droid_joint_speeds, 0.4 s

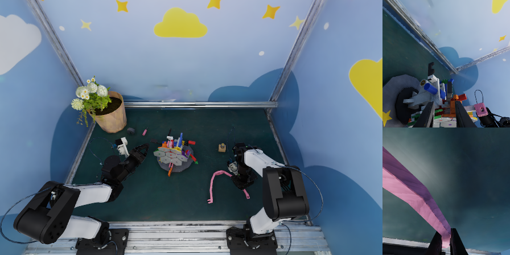R joints 6 91 50 -60 7 -20, 205 -305 43, -17 -14 -98, 44 -90 5, 8. L joints -19 81 17 60 13 -63, 346 149 181, 85 -52 -6, -18 -41 89, 27. Camera -122 -54 889, 63 0 -77, 0 -100 0

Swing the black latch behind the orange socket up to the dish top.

[0.00, 0.00, 0.00, 0.00, 0.00, 0.00, 1.00, 0.00, 0.00, 0.00, 0.00, 0.00, 0.00, 0.71]
